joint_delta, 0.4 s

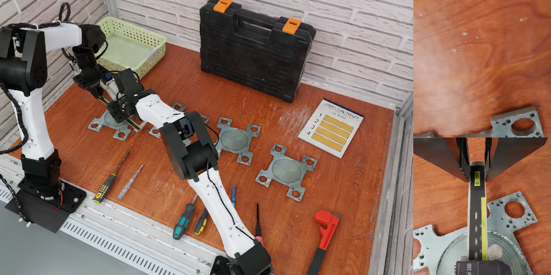R joints 55 147 124 -20 -10 -8, 314 281 54, 22 71 -67, 95 -31 -3, 36. L joints 12 110 81 -63 1 -60, 341 377 51, -4 -1 -100, 95 -31 -3, 16. Camera -236 -295 882, 55 25 -80, 42 -91 0

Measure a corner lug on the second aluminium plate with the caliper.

R474355271586435473484 L408428458458477367484
